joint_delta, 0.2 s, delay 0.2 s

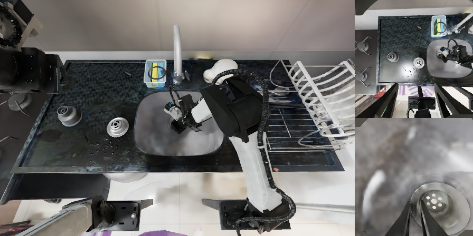R joints 26 143 69 7 -22 -15, 375 23 -142, 17 50 -85, 74 -64 -22, 19. L joints 13 77 98 -84 5 11, 272 276 315, 47 2 -88, 1 -100 -1, 71. Camera 56 10 559, 46 -1 -89, -1 -100 1

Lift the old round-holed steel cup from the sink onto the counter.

R497412450457538554496 L576531432596537596499
